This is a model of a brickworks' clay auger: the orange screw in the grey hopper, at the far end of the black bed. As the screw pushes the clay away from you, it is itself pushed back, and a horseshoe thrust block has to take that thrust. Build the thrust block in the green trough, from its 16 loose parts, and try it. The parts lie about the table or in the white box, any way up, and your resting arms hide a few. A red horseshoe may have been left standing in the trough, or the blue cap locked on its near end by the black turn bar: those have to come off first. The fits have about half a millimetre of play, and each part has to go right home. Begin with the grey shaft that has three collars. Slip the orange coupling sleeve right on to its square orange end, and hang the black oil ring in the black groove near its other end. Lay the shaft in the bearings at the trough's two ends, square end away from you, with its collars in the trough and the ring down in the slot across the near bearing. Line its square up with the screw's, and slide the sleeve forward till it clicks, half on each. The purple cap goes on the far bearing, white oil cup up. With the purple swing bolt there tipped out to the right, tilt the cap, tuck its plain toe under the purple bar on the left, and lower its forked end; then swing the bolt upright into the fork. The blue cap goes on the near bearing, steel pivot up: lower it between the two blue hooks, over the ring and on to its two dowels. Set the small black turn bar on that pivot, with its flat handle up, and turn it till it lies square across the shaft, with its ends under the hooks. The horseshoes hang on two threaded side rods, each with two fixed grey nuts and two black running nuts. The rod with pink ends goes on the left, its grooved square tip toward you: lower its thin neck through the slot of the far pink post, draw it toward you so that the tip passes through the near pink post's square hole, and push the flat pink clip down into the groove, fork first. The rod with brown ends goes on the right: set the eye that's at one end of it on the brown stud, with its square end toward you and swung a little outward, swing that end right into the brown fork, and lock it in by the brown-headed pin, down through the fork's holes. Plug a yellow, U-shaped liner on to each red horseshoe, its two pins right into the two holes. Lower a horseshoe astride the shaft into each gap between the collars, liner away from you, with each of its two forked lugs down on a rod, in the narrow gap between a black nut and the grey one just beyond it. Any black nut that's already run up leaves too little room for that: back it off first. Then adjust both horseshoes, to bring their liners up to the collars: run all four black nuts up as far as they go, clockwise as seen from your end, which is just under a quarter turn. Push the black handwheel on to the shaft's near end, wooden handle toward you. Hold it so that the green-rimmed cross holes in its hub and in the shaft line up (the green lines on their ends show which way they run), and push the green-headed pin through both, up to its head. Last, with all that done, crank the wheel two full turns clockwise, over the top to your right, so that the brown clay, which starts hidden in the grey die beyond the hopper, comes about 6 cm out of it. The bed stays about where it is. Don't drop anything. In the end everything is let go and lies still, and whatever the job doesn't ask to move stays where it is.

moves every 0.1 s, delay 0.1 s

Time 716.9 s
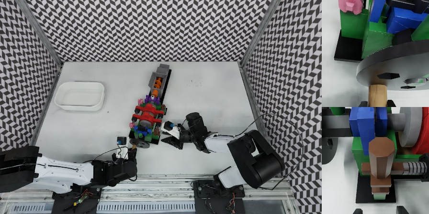C559 R500709337416551519522500598030 L468709322532555577594475479017

R490496507
R490498507
R490499507
R489498508502502502500
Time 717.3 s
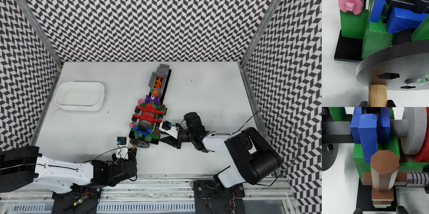C559 R497710337415550517520500598030 L468709322532555577594475479017

R490498509502502502500
R490498510502502501500
R490498510502503501500
R492498509503503501500
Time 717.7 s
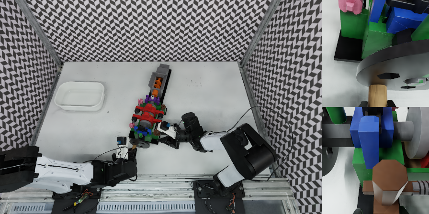C559 R495710338415550517520501598030 L468709322532555577594475479017

R492499509502503500500
R492500509502503500500
R493500508
R495501507
